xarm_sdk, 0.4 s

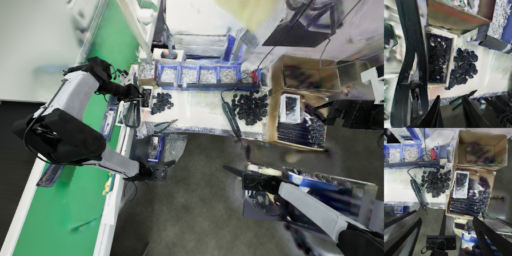R 280 -352 321, 49 1 -87, 1 -100 0, 95. L 395 385 114, 22 -31 -93, 16 -93 34, 40. Camera 122 55 642, 23 5 -97, 8 -100 -3
right.set_servo_cartesian([280.5, -351.7, 320.8, 179.9, -29.1, 0.8])
right.set_gripper_position(850)
left.set_servo_cartesian([395.2, 385.2, 114.0, 159.7, -8.7, 13.1])
left.set_gripper_position(361)

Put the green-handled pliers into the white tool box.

right.set_servo_cartesian([280.5, -351.6, 320.9, 180.0, -29.1, 0.8])
left.set_servo_cartesian([357.1, 353.8, 102.7, 164.1, -15.5, -9.0])
left.set_gripper_position(360)
